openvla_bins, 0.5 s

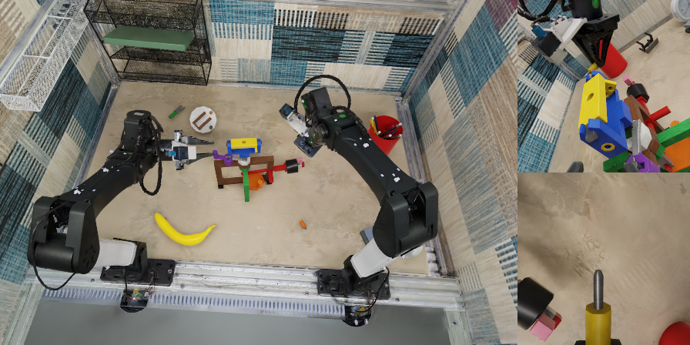R 141 -98 930, -10 -1 100, 66 -75 6, 12. L -133 -64 853, 97 -4 22, 0 99 16, 24. Camera 946, 2 -49 -87

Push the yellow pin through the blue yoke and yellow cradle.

108 139 115 153 119 69 0 128 128 127 129 129 128 68
